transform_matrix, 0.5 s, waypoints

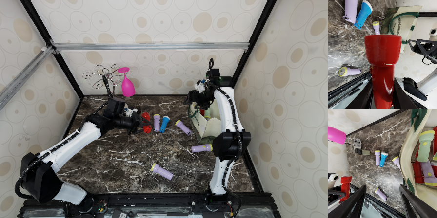R 418 -216 268, 27 49 -83, 1 -86 -51, 71. L 298 12 246, 17 -83 -52, 28 -47 84, 35. Camera -120 -59 878, 64 -2 -77, -1 -100 1
right matrix: 0.962 0.012 0.271 0.418 -0.127 -0.863 0.490 -0.216 0.240 -0.506 -0.829 0.268; gripper: 0.071
left matrix: 0.946 0.276 0.170 0.298 0.287 -0.470 -0.835 0.012 -0.151 0.838 -0.524 0.246; gripper: 0.035

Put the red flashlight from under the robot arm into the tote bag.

right matrix: 0.954 0.109 0.280 0.405 -0.151 -0.632 0.760 -0.147 0.260 -0.767 -0.586 0.301
left matrix: 0.980 -0.065 0.186 0.341 0.170 -0.201 -0.965 -0.071 0.100 0.977 -0.187 0.268; gripper: 0.020
